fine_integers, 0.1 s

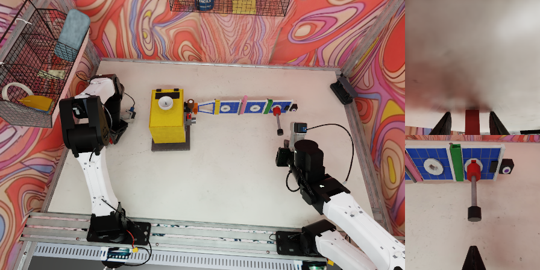R 295 -228 129, 85 7 -52, 7 -100 -2, 0. L 332 408 14, -39 21 -89, -49 -87 0, 40. Camera -87 24 853, 48 3 -88, 6 -100 0
29548,-22782,12851,-26969,-763,-15058,0,33223,40817,1431,-28593,7435,6755,3956

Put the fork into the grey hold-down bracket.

29545,-22783,12844,-26971,-764,-15056,0,33117,40673,1632,-28667,7459,6739,3871
